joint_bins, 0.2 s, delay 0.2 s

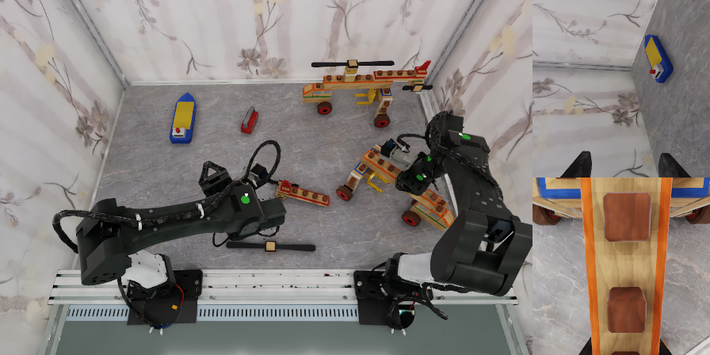R joints -13 79 60 -62 -10 -63, 254 -347 120, 18 12 -98, 75 -66 5, 31. L joints -70 87 65 -84 -74 -25, 229 159 230, 87 43 -25, -17 -22 -96, 49. Camera -127 9 879, 47 2 -88, 1 -100 -2

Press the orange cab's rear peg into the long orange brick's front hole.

128 129 129 128 128 128 0 128 128 128 128 128 128 130
